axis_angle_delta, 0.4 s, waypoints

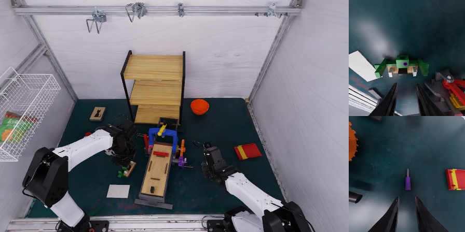R 266 -248 55, 62 -5 -78, 18 -96 20, 33. L 269 148 71, 3 -7 -100, 92 -40 6, 38. Camera -139 -67 873, 66 0 -75, -1 -100 0

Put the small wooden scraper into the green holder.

right position: 0.3 -0.1 -0.2; rotation: 0.29 -0.95 0.11 1.6; gripper: 3.4
left position: -0.5 0.6 -0.9; rotation: 0.87 0.49 0.11 3.0; gripper: 3.8
